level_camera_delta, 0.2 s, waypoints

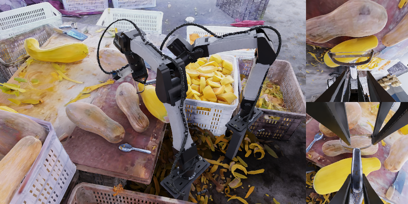R 30 698 884, -69 73 -1, -25 -22 94, 24. L -45 672 869, 21 93 30, -25 -24 94, 46. Camera 1210, 0 69 73, 100 -1 0

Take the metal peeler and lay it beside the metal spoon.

R497500502501501500489 L499501495498500501499
